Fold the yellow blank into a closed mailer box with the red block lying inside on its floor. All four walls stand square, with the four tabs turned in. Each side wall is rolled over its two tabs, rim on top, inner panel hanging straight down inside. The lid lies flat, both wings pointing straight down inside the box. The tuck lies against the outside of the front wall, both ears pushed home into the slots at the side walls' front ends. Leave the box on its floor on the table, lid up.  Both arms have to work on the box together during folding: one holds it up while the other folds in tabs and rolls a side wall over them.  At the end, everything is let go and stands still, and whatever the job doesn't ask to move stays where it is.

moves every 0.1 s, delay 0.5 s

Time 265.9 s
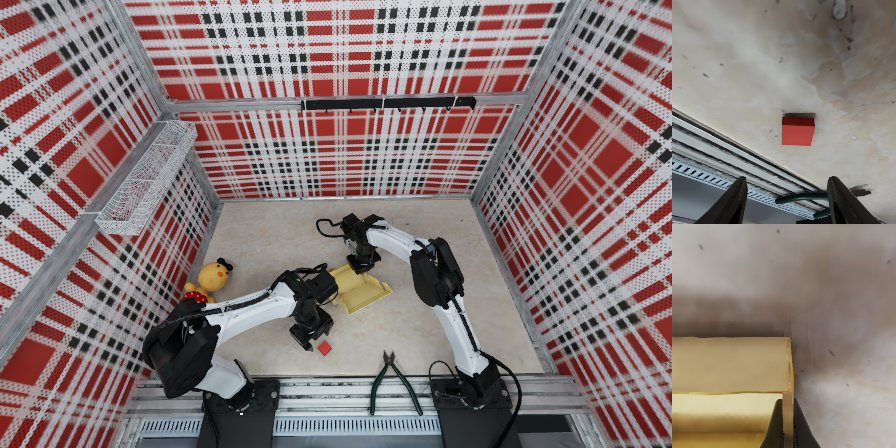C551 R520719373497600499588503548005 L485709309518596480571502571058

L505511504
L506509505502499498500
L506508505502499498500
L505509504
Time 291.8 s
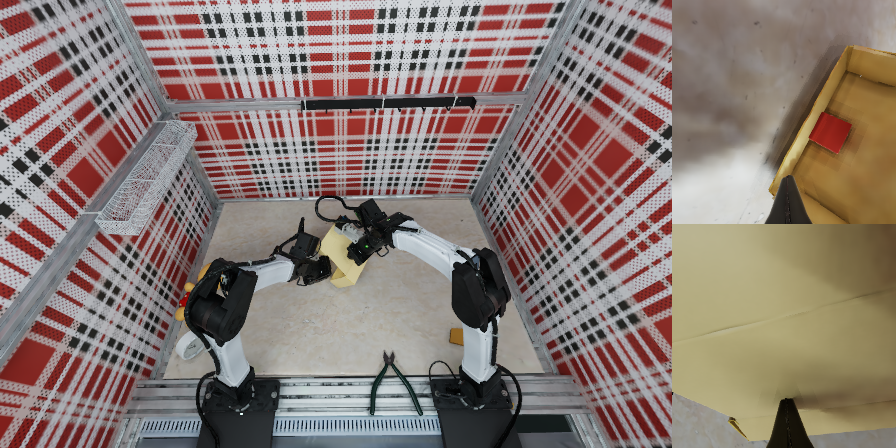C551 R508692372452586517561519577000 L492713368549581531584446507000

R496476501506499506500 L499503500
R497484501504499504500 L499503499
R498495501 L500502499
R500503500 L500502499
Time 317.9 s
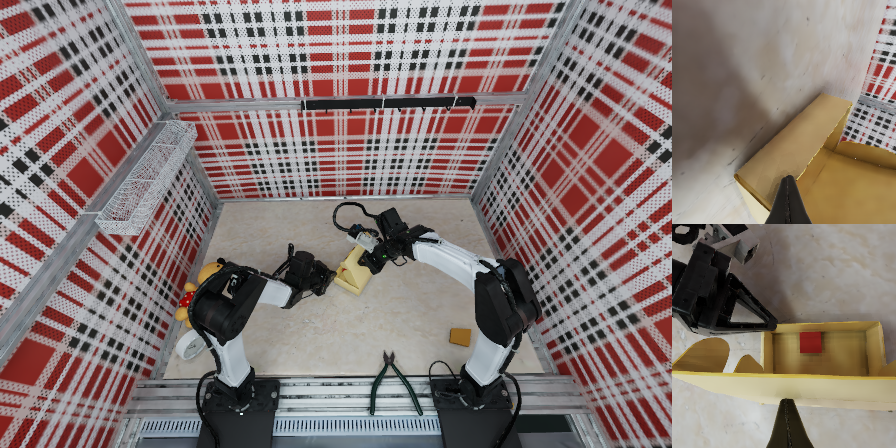C551 R516692366443580518551518584000 L496713369563556553531419550000

R502505501 L499502499
R501502500 L499502499
L499502499
L499502499
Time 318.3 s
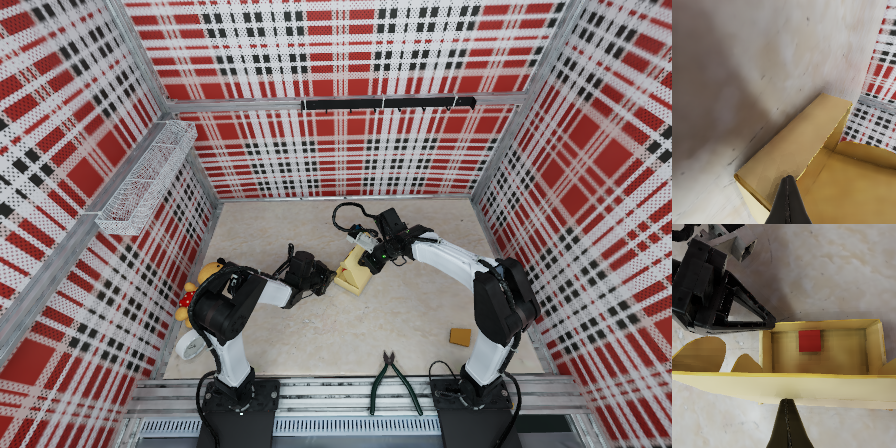C551 R516694366445582517552518583000 L496713369563556553531419550000

L499502499
L499502499
L499502499
L499502499
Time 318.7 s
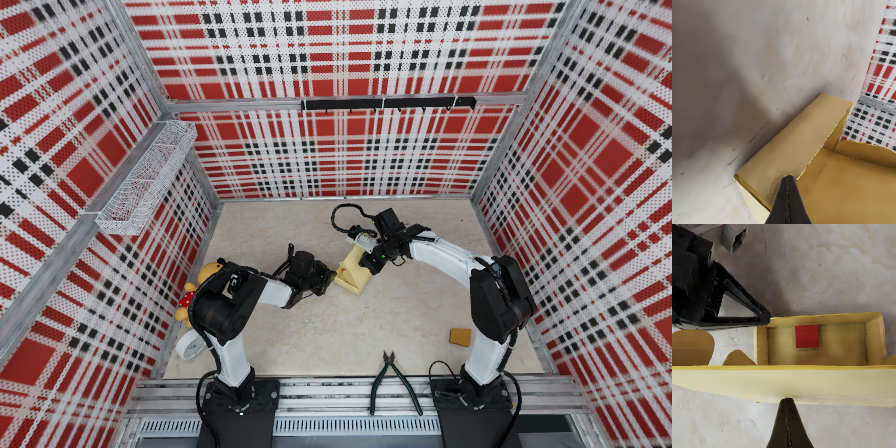C551 R517695367447583517553517583000 L496713369563556554530419550000

L499502499
R495503504499501499500 L499502499
R491507507498502496500 L499502499
R488510509497501495500 L499502499
R490512508496501494500 L499502499
R493513506496500493500 L499502499
R494514505495500493500 L499501499
R498510502496500495500 L486502506497501502500
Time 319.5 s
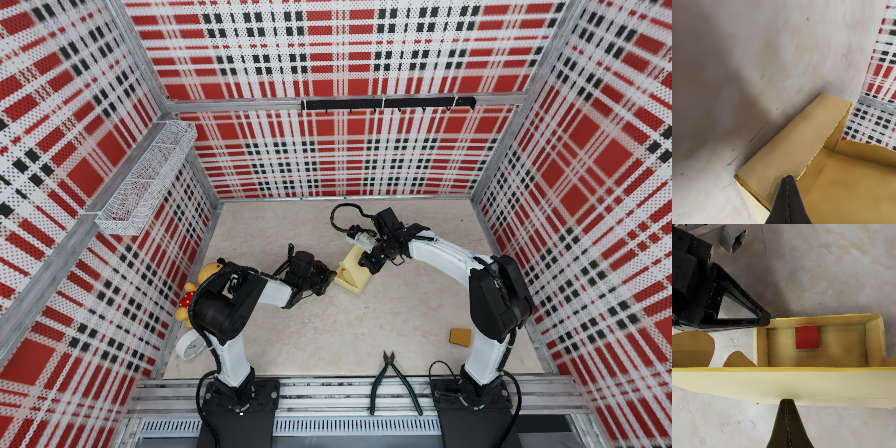C551 R515695368448584516554517583000 L496713369563556554530419549000

R501507499498501497500 L473502513495502503500
R504503497 L470503515494502504500
R502507499498500497500 L472490518494503504500
R500512500497500495500 L483470522497506502500
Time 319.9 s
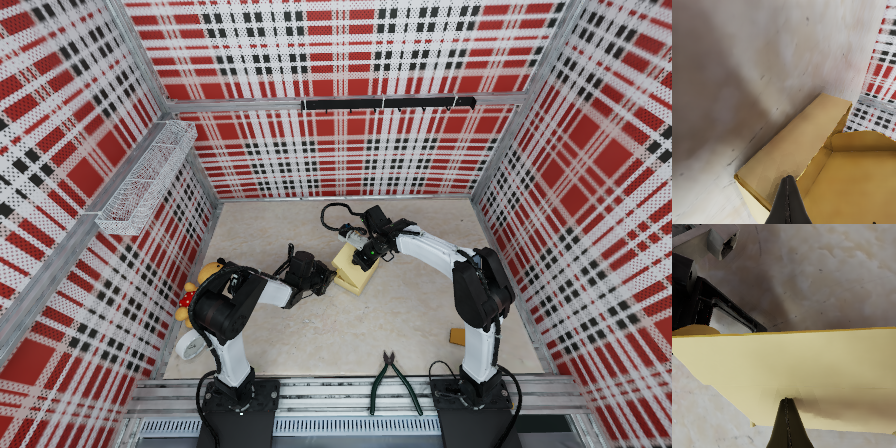C551 R510699371453587513554517582000 L496713369563556554530419549000

R500513500497499495500 L493461522501507500500
R499515500497499495500 L504453521502506500500
R500515500497499496500 L513449516500506501500
R499512501498500496500 L518446516501505501500
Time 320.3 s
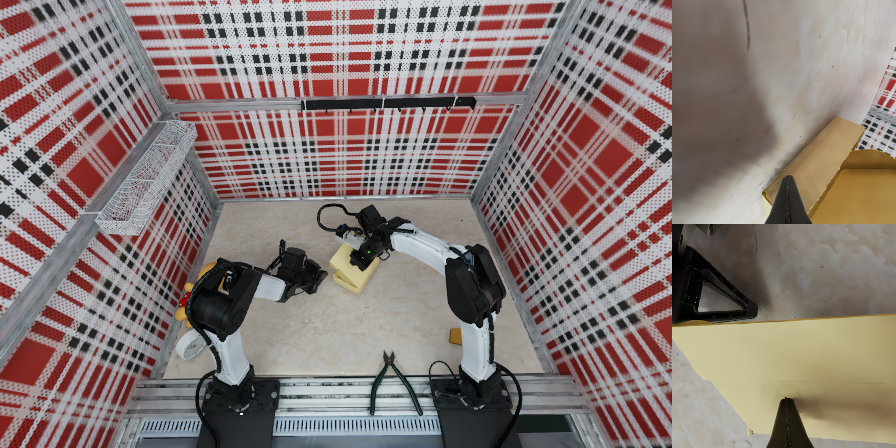C551 R510700371455588512555517582000 L485719372558565548533427559000

R500514501498500496500 L516453512504504499500
R500514500498499496500 L509468504504503499500
R500515500498499496500 L504476501504502499500
R501516500498499496500 L505473505507502498500
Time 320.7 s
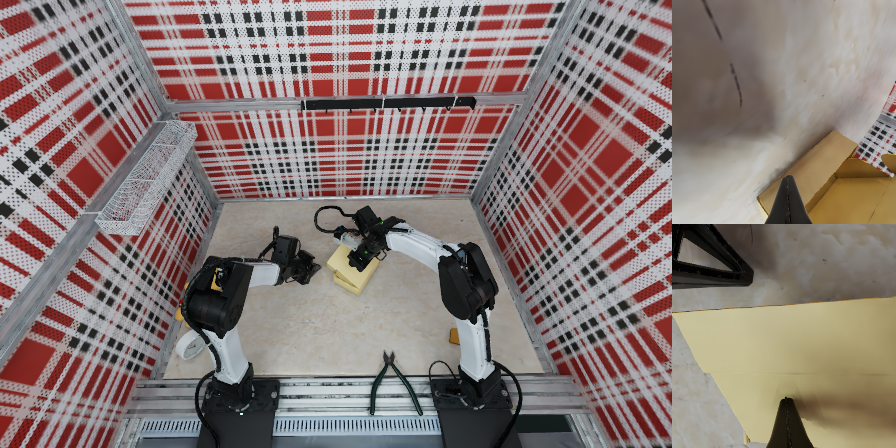C551 R509704372458590509555518582000 L483713378558570541537432563000

R502515499498500497500 L506471509509502497500
R502514499 L506469511510501497500
R502511499 L514475508510501497500
R502510500 L519484505508501497500
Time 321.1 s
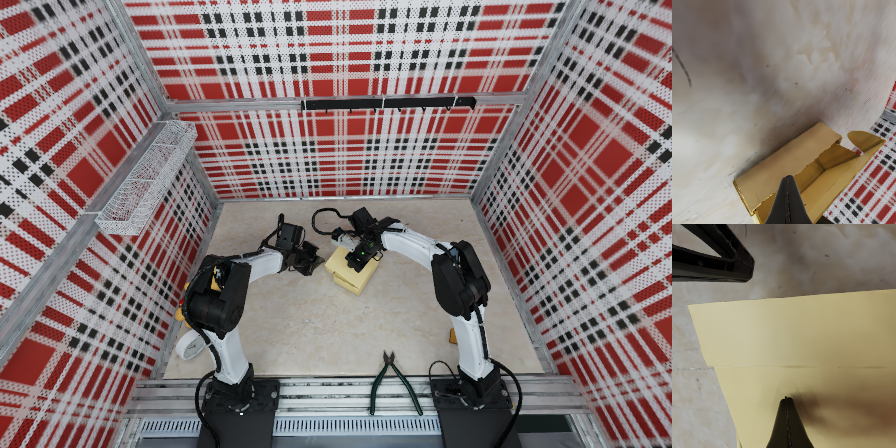C551 R508708373460591507555517582000 L485709379558573537540435565000

R502509499 L521496501505500498500
R502509499 L512502502503499499500
R502508499 L508506502501497499500
R503508498 L505509501500497500500
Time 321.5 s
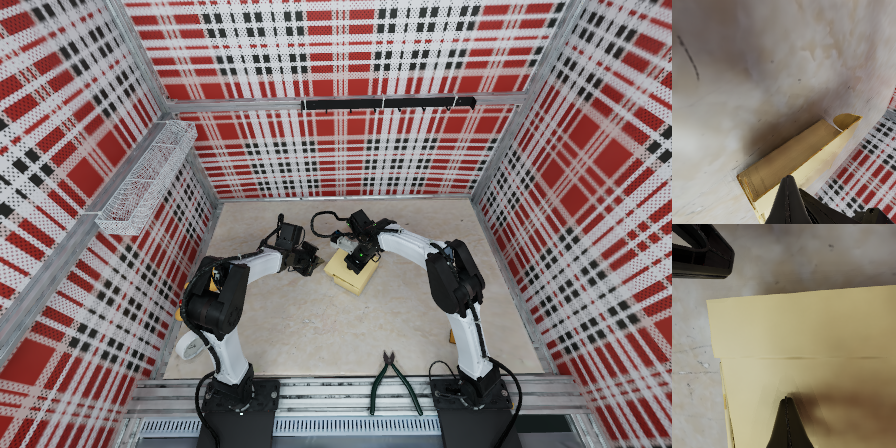C551 R508711373462592506555518581000 L486705379558571539540433563000

R503508498 L506511499500497500500
R503508498 L506514498
R503508497 L505516498499497500500
R503507497 L505515499498497500500
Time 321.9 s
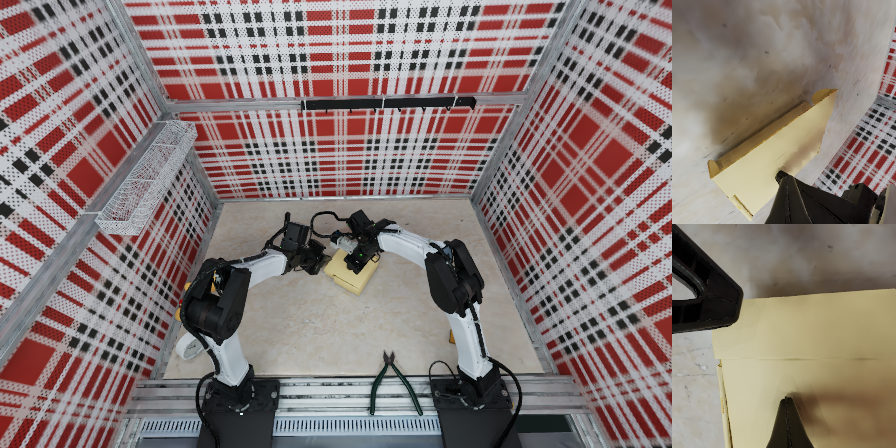C551 R507711373462592506555517581000 L492702378561568540541429558000

R502504498 L505516499498497500500
R502504498 L503516499498497501500
R502504498 L500516500498497501500
R502504498 L498516500498497501500
